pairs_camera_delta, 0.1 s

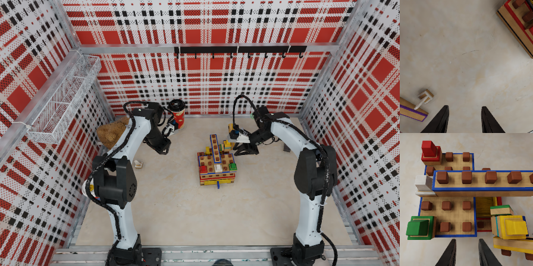R 161 82 906, -66 52 54, -9 -77 63, 27. L -163 75 901, 15 54 83, 75 48 -45, 38. Camera 899, -1 -64 -77

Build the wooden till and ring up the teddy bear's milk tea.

R: position x=-4 y=+0 z=-3 rotation rx=-0.1 ry=-0.9 rz=+0.7 grip=-1 | L: position x=-37 y=-1 z=+9 rotation rx=+1.0 ry=-7.1 rz=-6.2 grip=-1
